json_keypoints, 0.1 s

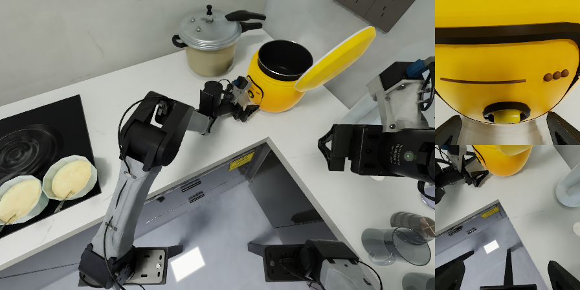R 202 -239 285, 55 -2 -83, -4 -100 -1, 92. L 528 -136 42, 46 -87 -17, -88 -47 -1, 92. Camera 61 1 562, 46 -2 -89, -2 -100 1
{"right": {"points": [136.0, -236.7, 384.7, 204.7, -183.4, 284.9, 199.7, -294.9, 284.4]}, "left": {"points": [472.4, -31.7, 62.3, 478.6, -162.3, 41.1, 577.7, -109.6, 42.4]}}

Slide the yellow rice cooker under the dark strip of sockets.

{"right": {"points": [135.9, -236.8, 384.7, 204.6, -183.2, 285.0, 199.7, -295.0, 284.4]}, "left": {"points": [472.5, -29.2, 64.1, 487.2, -159.1, 42.8, 582.3, -99.7, 41.6]}}
